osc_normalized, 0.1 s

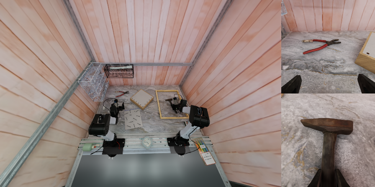R 398 -358 14, 68 17 -71, 24 -97 0, 21. L 382 293 101, 97 -7 -24, -6 -100 5, 91. Camera -114 66 878, 63 -2 -77, -2 -100 1

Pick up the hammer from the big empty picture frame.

[0.001, -0.002, 0.016, 0.000, 0.010, 0.000, 1.00, 0.000, 0.000, 0.000, 0.000, 0.000, 0.000, -0.93]
